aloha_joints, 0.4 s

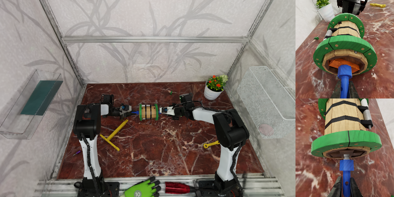R joints 18 115 67 1 -34 -67, 430 -57 59, 36 71 -61, 88 -4 48, 12. L joints 0 127 75 -14 70 84, 432 144 54, 14 -94 -31, -95 -4 -32, 12. Camera -124 66 885, 63 -1 -78, -1 -100 1
[0.005, 2.221, 1.312, -0.243, 1.216, 1.468, 0.13, 0.316, 2.005, 1.165, 0.017, -0.591, -1.167, 0.13]

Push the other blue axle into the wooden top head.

[-0.020, 2.220, 1.305, -0.236, 1.242, 1.462, 0.00, 0.359, 2.013, 1.188, 0.042, -0.627, -1.204, 0.00]
